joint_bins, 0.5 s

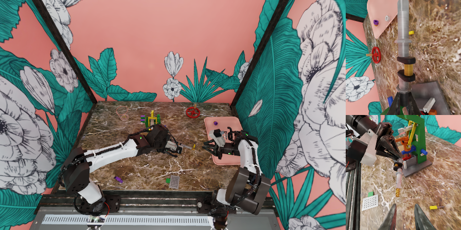R joints -23 79 57 -77 -68 -90, 245 -240 206, 32 88 -36, 91 -39 -15, 25. L joints -53 96 71 -20 -4 68, 291 -61 161, 47 -53 -70, -69 27 -67, 12. Camera -122 -60 910, 63 -1 -78, 1 -100 2

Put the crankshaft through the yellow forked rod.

139 118 118 160 127 162 70 128 129 129 127 129 130 0
